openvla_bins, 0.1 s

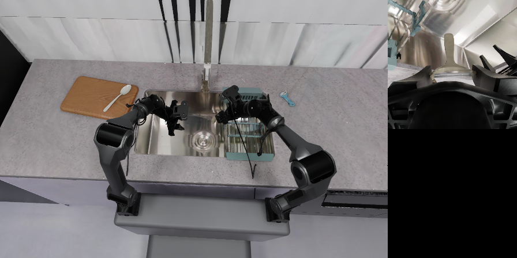R 126 -64 980, -49 6 87, -75 48 -46, 59. L -56 -24 1075, 49 33 81, 5 -94 35, 42. Camera 1177, -1 -48 -87

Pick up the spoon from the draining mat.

132 122 127 126 131 133 54 119 123 127 126 125 123 128
